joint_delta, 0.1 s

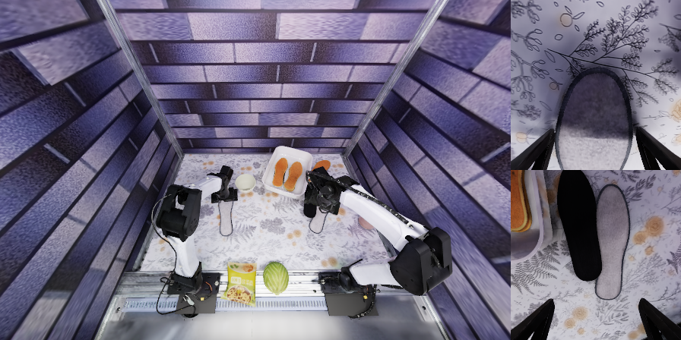R joints 22 84 67 -63 14 48, 282 -237 132, 25 -16 -96, -46 -88 3, 92. L joints -14 113 73 -41 -2 -20, 376 220 14, 18 2 -98, 9 -100 0, 90. Camera -56 59 798, 64 0 -77, -1 -100 0

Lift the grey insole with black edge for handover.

R505412329574477515501 L502504489510501502495
